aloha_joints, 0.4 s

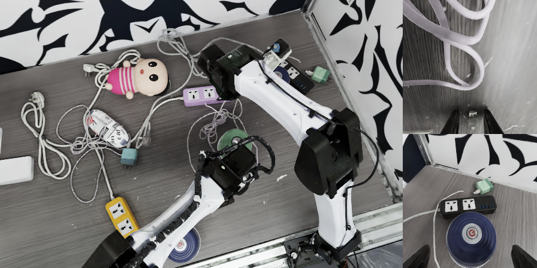R joints 21 129 113 -76 58 92, 456 -287 147, 28 -80 -53, -94 -34 2, 88. L joints -60 128 97 -58 0 25, 213 -64 15, 2 0 -100, -100 -9 -2, 28. Camera 147 -4 772, 30 -9 -95, -26 -96 1
[-1.055, 2.229, 1.701, -1.017, -0.005, 0.441, 0.31, 0.374, 2.256, 1.965, -1.334, 1.014, 1.606, 0.99]

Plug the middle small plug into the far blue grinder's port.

[-1.054, 2.244, 1.704, -1.028, -0.001, 0.434, 0.27, 0.374, 2.256, 1.965, -1.334, 1.013, 1.606, 1.00]
